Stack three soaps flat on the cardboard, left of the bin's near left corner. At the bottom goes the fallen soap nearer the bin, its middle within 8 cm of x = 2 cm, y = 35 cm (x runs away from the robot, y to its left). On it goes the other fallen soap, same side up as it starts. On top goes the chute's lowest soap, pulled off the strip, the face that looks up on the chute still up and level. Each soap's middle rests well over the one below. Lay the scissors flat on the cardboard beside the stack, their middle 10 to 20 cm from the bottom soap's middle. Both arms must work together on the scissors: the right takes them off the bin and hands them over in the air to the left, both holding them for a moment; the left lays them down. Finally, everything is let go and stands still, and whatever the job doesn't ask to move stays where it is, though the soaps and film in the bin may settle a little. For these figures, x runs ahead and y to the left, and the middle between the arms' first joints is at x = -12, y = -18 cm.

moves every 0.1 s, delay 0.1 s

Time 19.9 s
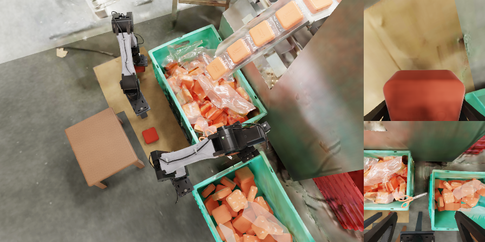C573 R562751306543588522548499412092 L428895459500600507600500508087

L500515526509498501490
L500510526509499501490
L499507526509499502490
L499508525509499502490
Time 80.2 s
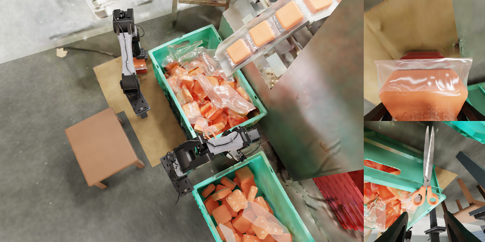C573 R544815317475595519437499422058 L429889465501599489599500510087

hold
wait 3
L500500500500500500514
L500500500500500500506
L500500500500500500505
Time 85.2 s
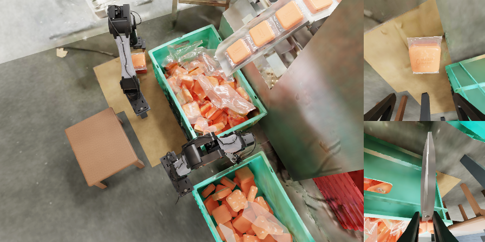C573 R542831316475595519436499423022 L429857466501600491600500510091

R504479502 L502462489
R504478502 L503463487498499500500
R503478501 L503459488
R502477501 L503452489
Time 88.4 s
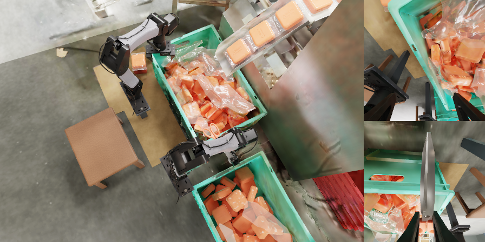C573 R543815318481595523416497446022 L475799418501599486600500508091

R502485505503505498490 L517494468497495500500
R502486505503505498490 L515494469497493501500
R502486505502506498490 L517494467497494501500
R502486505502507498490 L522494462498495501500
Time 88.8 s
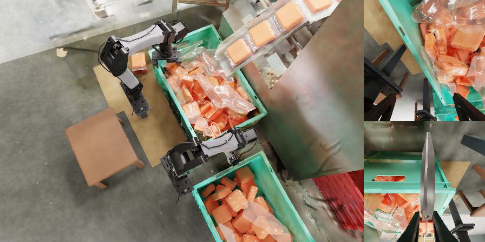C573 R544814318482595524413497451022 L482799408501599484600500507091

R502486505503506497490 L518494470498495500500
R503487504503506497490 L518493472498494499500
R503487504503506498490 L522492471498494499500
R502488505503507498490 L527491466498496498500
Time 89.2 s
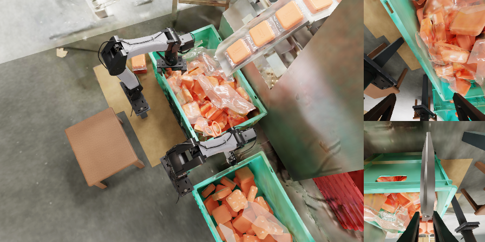C573 R544813319484595525410497456022 L488798398499598481600502507091

R502489504503505498490 L525491474499496498500
R503489505503506497490 L526493474499495498500
R502489505503506497490 L528494472498495498500
R503489505503506497490 L530494470498496498500
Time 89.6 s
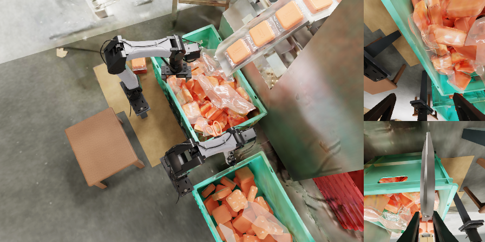C573 R544812319485595526408496461022 L493797388498598480600503505091

R503490505503506497490 L534494468498496497500
R503491505503507497490 L536494467498496497500
R503491505503507497490 L537494464498496496500
R503491505503506496490 L531495472498496496500
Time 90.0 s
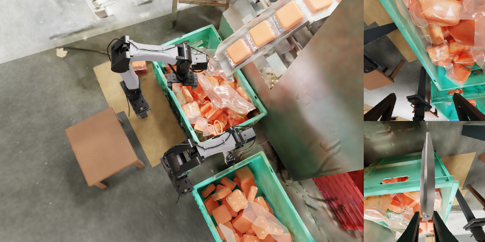C573 R544812320486596526406496466022 L500796377497598478600504503091

R504491505503506496490 L532495473498496496500
R504491505503506496490 L535495471498496496500
R504491505503507496490 L541496467497496496500
R504492505503505497490 L534497472497497496500
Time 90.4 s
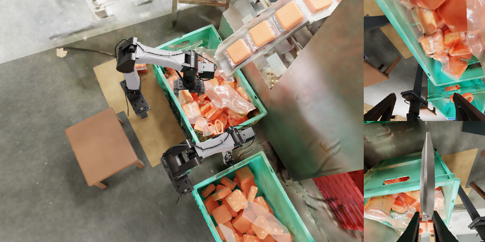C573 R544811320488596527404496472022 L508795368497597477600504503091

R504492504503505496490 L534497474497496497500
R505492505503506496490 L537497473497496497500
R504491505503506496490 L539497472497496497500
R505491505503506496490 L540499469497497497500
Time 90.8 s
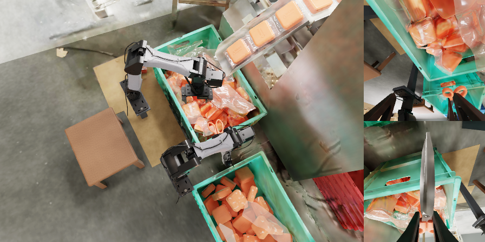C573 R544811321489596528403496477022 L517795361498597475600503504091

R505491504502507496490 L542500471497496498500
R505492504502507496490 L544500472497496498500
R504492504502506496490 L535501477497496498500
R505492503502505496490 L527501481497497499500
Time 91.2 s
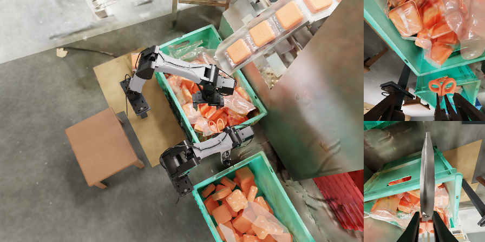C573 R544810321491595528402495483022 L530796353500596473600501505091

R505492503502505495490 L523500483497497500500
R505492503502504495490 L524500484498497500500
R505492502502503495490 L518502485498498501500
R506492502502503495490 L512503487499498502500
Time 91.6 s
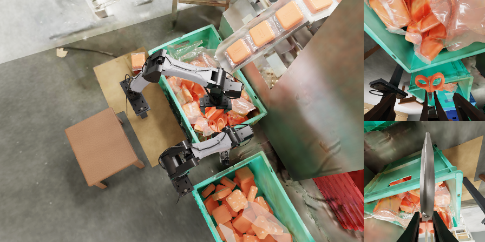C573 R543810322492595529401495487022 L538796349503596471600499506091

R506493502502503495490 L509502489499498502500
R505494501501502496490 L508501490499498502500
R504497501501502497490 L507502490499498502500
R502499501 L507502490499498503500
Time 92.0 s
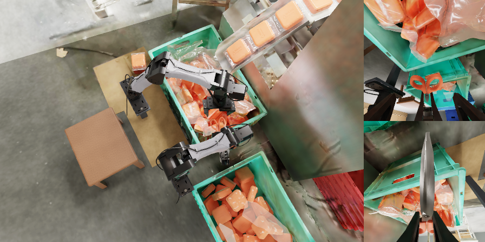C573 R544808322495595531401499490022 L541796347503596471600499507091

L508503490499498503500
L506503491499498502500
L502503493
L500502494
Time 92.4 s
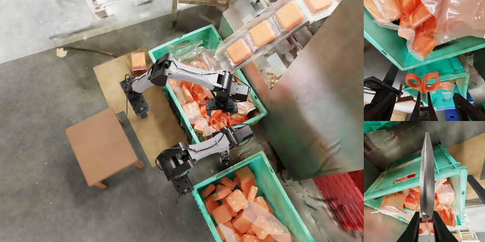C573 R545808323497595531400499491022 L544796346503595470600499508091

L500502494
L500502494
L500502495
L500501497
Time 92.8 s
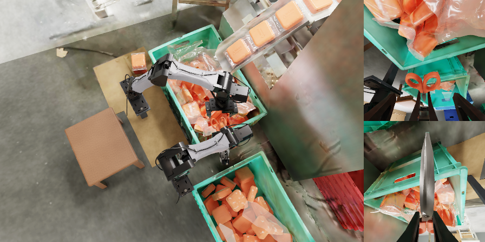C573 R545808323497595531400500491022 L544797345503595470600500508091

hold
hold
hold
hold
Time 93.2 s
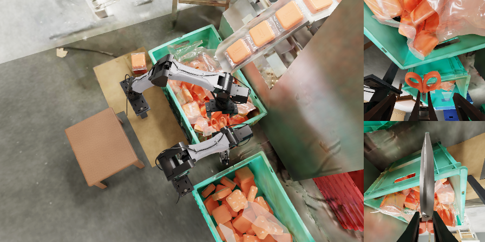C573 R545808323497595531400500491022 L544797344502595470600501509091

hold
L500511498500499500500
L499520496
L499524496500498500500
L501522492
L506515490499498497500
L508512489499498496500
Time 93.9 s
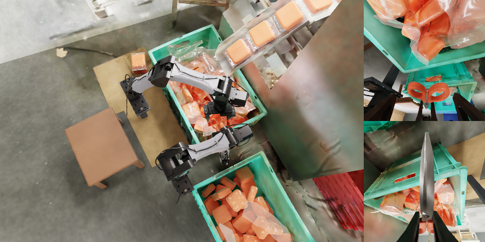C573 R545808323497595531400500491022 L542803343499596470599504510091

L507512491500498496500
L505513492
L505512493
L505511493
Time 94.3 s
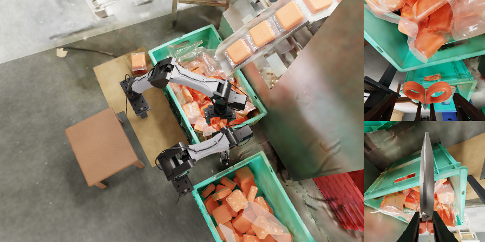C573 R545808323497595531400500491022 L542804339501595470599503512091

L505512493
L505512495
L505510497
L505509500
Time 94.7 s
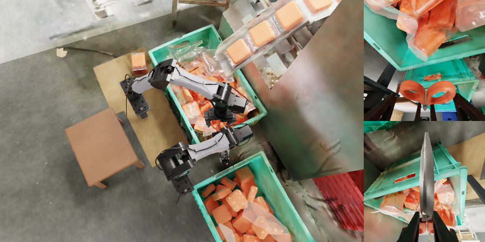C573 R545808323497595531400500491022 L543805337501595469599503512091

L505507501
L505507501
L504507501
L503507502
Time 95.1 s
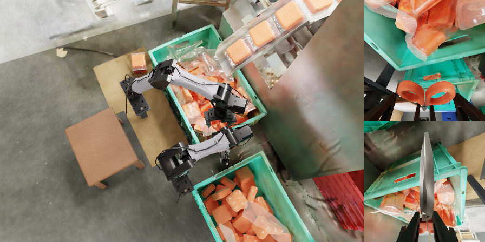C573 R545808323497595531400500491022 L543806337502595469599502512091

L502505502
L502501501
hold
hold
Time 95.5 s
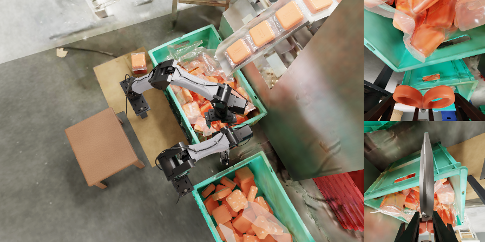C573 R545808323497595531400500491022 L544807336503595469599501512091

L499501502
L499501502
hold
hold
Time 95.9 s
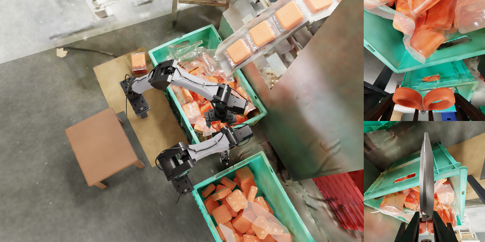C573 R545808323497595531400500491022 L544808337503595470599501512091

hold
L500499500499500500460
L500498500499500500460
L500499500499501500460
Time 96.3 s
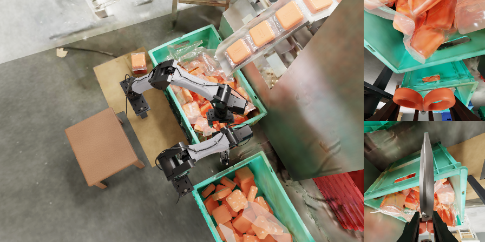C573 R545808323497595531400500491022 L544808337503595470599501512073

L500499500499501500460
L500499500500501500460
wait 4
R500500500500501501540
R500500500500501501540
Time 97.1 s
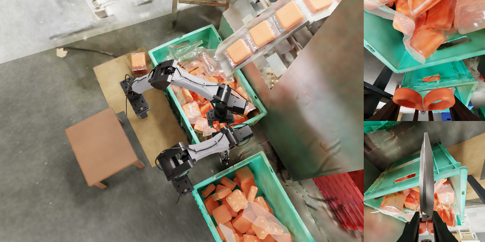C573 R545808323497595531400500491026 L544808337503595470599501512073

R500500500500501500536
R500500500500501500507
hold
hold
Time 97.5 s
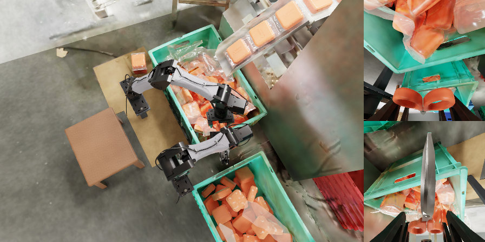C573 R545808323497595531400500491065 L544808337503595470599501512073

hold
hold
R500486495 L497497514
R501472491 L495496529
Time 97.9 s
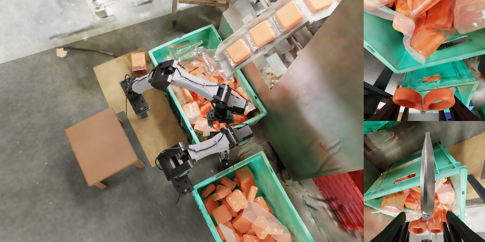C573 R545808323497595531400500491065 L544808337503595470599501511073

R501473491 L494496527
R504470486499497501500 L484494533
R504473479498495502500 L475488532
R506470474498493503500 L468484534498501497490
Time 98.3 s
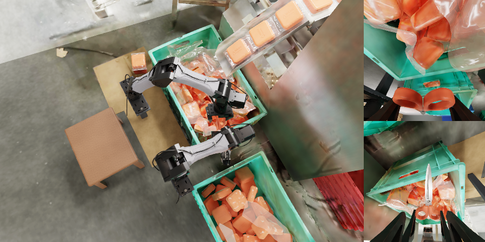C573 R547800321499595532400502492065 L541811345499596472599504512073

R502479480499493503500 L482480524498500495490
R505487476498490504500 L483481522497500493490
R508493471498487505500 L478486521497501494490
R510494475499488505500 L477490518497501495490
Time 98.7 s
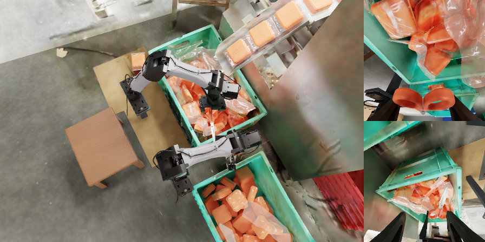C573 R550793314500595531401503489065 L533809354498596472599506512073

R507496482500488504500 L479487520497500494490
R502497487500488504500 L478487521497500493490
R501497489501491504500 L478489519497500494490
R501497493501494504500 L476489522497500494490
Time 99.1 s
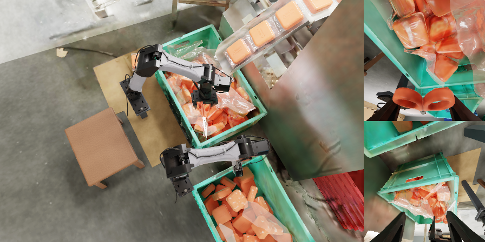C573 R554792308497596529402502482065 L524808361497596472599506512073

R498498496501495504500 L475490524497500494490
R498499499501496504500 L469492527497500495490
R498499499501497504500 L477491520497500494490
R499499499501498503500 L477492520497500494490
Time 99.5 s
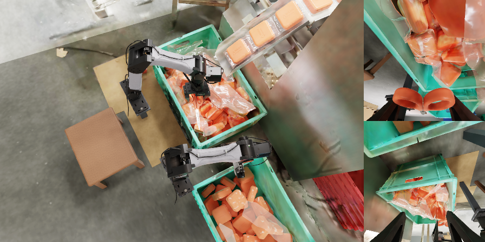C573 R554792307496596529402502479065 L515807370499596472599505514073

R499499499501498503500 L474493522497500495490
R499500499501498503500 L468495527497499496490
L475494520497500497490
L472494519497501497490
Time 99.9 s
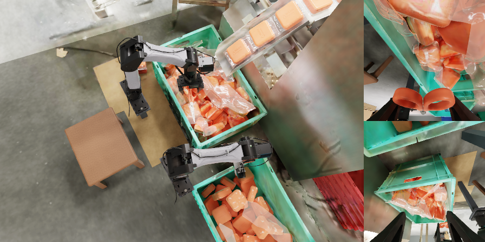C573 R554792306493595529403500477065 L509806379502596472599502516073

L469496521497500498490
L465497522497499499490
L464496524497499499490
L464496524497500499490
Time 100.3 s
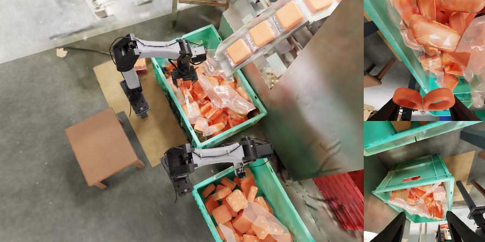C573 R554792306492595530403499476065 L502806389504596472598501519073

L467497519
L466497519498500500490
L465498520498500500490
L461498525498499500490
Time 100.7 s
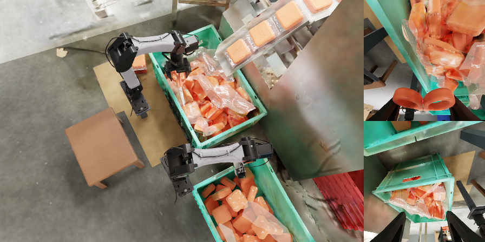C573 R554792306492595530403499476065 L494805398506596471598501522073

L467498517
L467499516499501500490
L466499517
L462499524499499500490
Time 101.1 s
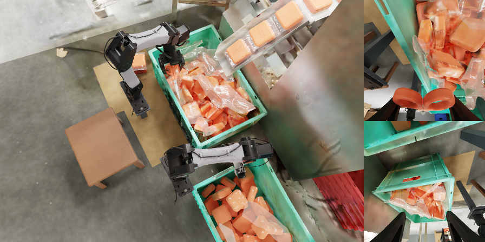C573 R554792306492595530403499476065 L487805407508595470597500525073

L468499516
L468500515499501502490
L467500517499502502490
L463500524499500502490
